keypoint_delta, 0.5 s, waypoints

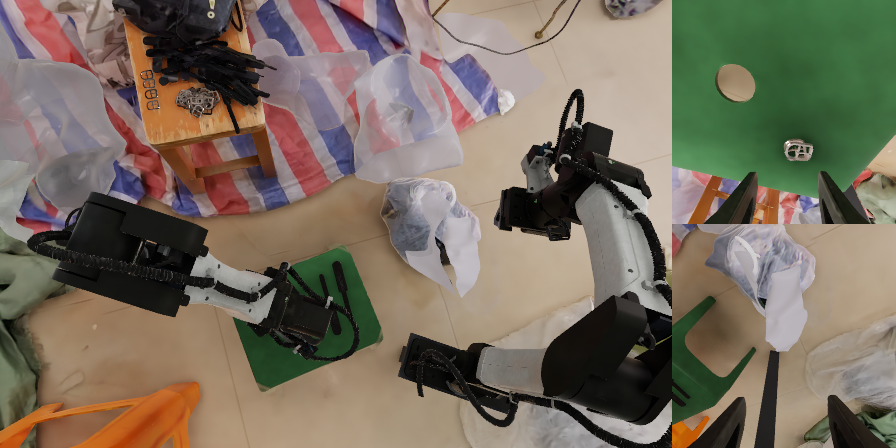R 387 777 167, 0 100 -1, 99 0 -14, 58. L -43 919 25, -2 100 0, -75 -1 -66, 43. Camera 1239, 9 98 20, 100 -9 0

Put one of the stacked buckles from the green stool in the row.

R500500500495500501504500499 L495508495494501505512500496
